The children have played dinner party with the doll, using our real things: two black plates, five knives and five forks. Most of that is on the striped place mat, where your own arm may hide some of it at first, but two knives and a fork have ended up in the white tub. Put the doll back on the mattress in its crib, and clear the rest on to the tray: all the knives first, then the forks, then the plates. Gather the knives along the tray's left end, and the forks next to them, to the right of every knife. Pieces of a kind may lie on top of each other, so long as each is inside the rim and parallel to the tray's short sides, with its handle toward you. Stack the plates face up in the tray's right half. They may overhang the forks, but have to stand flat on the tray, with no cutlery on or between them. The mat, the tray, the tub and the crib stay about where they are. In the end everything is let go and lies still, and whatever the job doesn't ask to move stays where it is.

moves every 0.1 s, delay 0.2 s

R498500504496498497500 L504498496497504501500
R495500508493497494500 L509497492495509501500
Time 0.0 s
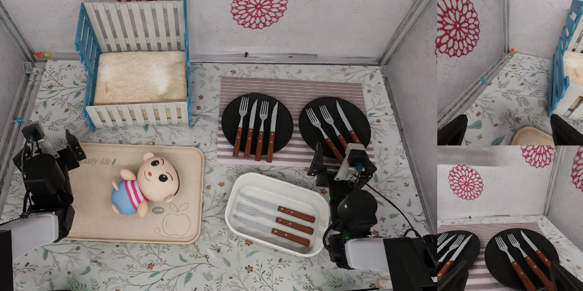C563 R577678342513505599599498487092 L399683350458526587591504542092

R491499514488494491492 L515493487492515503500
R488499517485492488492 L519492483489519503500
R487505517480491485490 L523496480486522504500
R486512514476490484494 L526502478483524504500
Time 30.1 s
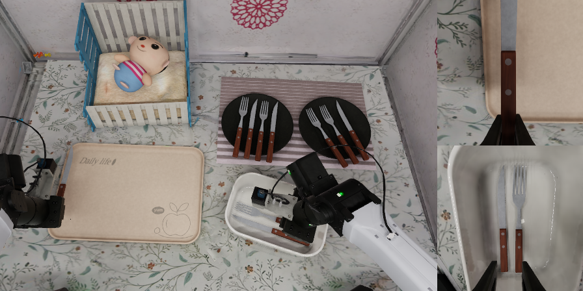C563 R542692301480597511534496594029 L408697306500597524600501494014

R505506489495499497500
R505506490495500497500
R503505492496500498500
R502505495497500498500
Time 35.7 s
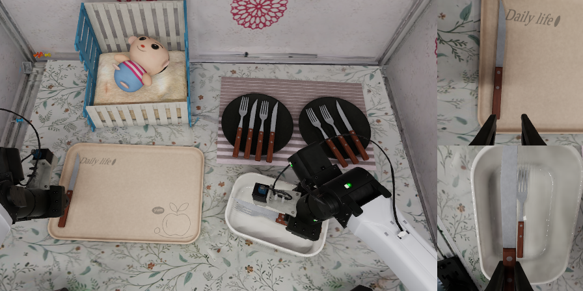C563 R542681299481598507533499594013 L411694313507594533600491502029

R479489518499517514490 L526485527515492485505
R474494524499521516490 L530483527516492482508
R469493531501522519490 L532480528516492480505
R467492533501523521490 L534476528516493478508
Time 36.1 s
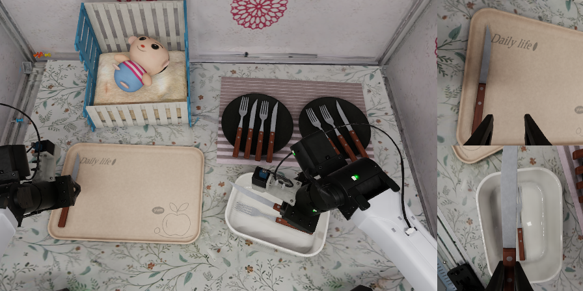C563 R537675303473596510544504590013 L418691320515588544598480507036

R466492534501522522490 L535474527516494477505
R467492533500522523490 L536472523515495476508
R467491534499521523490 L537470521514496476505
R468489534499521524490 L538467518513498475508
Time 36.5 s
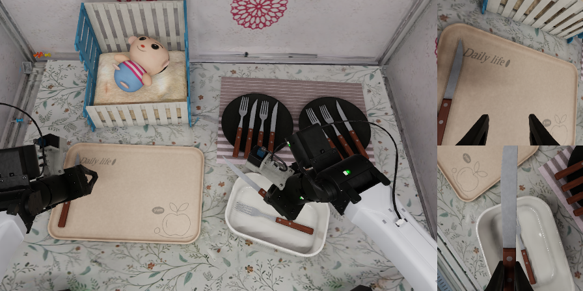C563 R529675310459590516560514579013 L428687326528578555591460511046

R468487534499520525490 L538466516513499475505
R468485533498519526490 L538465511511500474508
R468482533497518527490 L539464508510502474505
R469479532497516527490 L539462505509504474508
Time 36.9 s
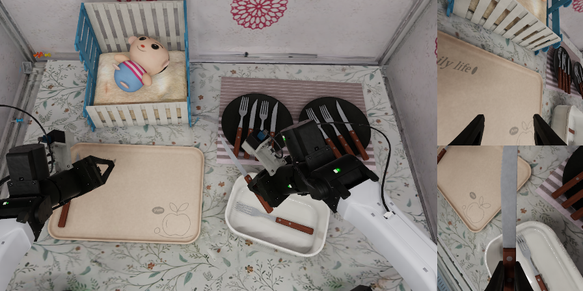C563 R521675318446581522570530565013 L438681330543565563579439509056

R470478530496515528490 L539462502508505474505
R471476528495514528490 L539462497507507474508
R472474526494513529490 L539461494506508474506
R473471525494511529490 L537460490505509474508
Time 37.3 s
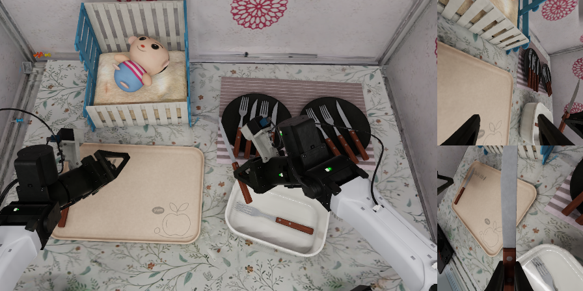C563 R513673324432569526570550551013 L449674330558550564562421505065

R474469523494510529490 L536460487504510475505
R476468520493508529490 L535460482503512476508
R477467518492506529490 L534460479503513477506
R479466515491504529490 L532461475502515478508
